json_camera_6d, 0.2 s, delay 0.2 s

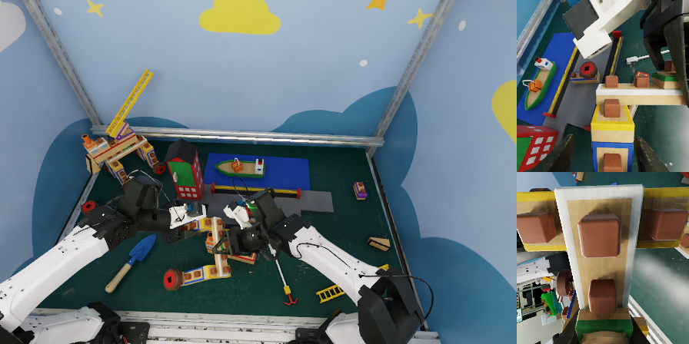R -100 213 754, -83 41 37, 50 27 82, 31. L -173 141 770, 66 19 72, 18 90 -39, 57. Camera 901, 3 -62 -78
{"right": {"position": [-0.100, 0.213, 0.754], "rotation": [-0.235, -0.870, 0.434, 0.504, 0.272, 0.820], "gripper": 0.031}, "left": {"position": [-0.173, 0.141, 0.770], "rotation": [0.726, -0.389, -0.567, 0.176, 0.903, -0.393], "gripper": 0.057}}

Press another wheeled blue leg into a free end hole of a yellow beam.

{"right": {"position": [-0.101, 0.209, 0.752], "rotation": [-0.226, -0.884, 0.409, 0.493, 0.258, 0.831], "gripper": 0.000}, "left": {"position": [-0.185, 0.143, 0.760], "rotation": [0.743, -0.387, -0.547, 0.166, 0.897, -0.409], "gripper": 0.058}}
